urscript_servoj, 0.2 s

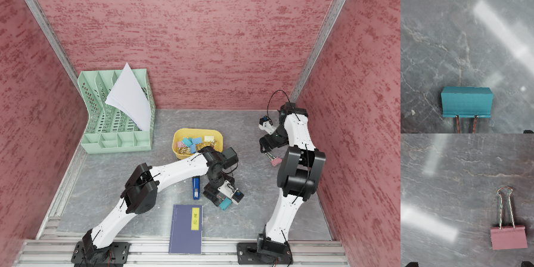R joints -14 116 103 -72 -9 -39, 400 -376 118, 10 11 -99, 43 -90 -6, 77. L joints -59 139 124 -69 23 72, 195 -157 60, -29 -29 -91, -73 68 2, 77. Camera -117 -64 886, 61 0 -79, 0 -100 0
servoj([-0.2506, 2.0225, 1.7945, -1.2649, -0.1540, -0.6762]) # right
rq_move(43) # right
servoj([-1.0347, 2.4277, 2.1668, -1.1976, 0.4081, 1.2568]) # left
rq_move(43) # left

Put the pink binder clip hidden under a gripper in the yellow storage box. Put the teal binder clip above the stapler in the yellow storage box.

servoj([-0.2561, 2.0321, 1.7921, -1.2618, -0.1526, -0.6833]) # right
rq_move(42) # right
rq_move(44) # left
